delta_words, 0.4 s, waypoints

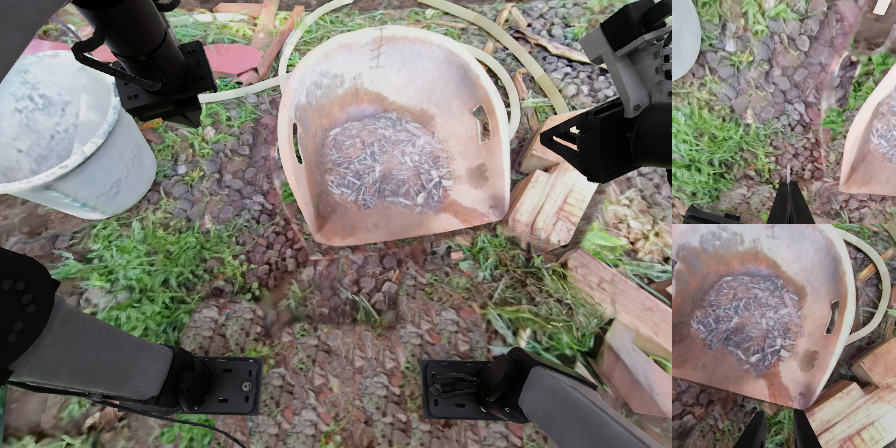R 262 316 241, -27 75 60, 92 1 40, 19. L -204 349 300, -7 99 14, 93 2 36, 1. Camera 590, -1 93 37, 100 2 0

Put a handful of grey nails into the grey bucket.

R right 0 open 1 L left 182 up 20 away 7 tipaway 3 cw 4 tipleft 4 close 1
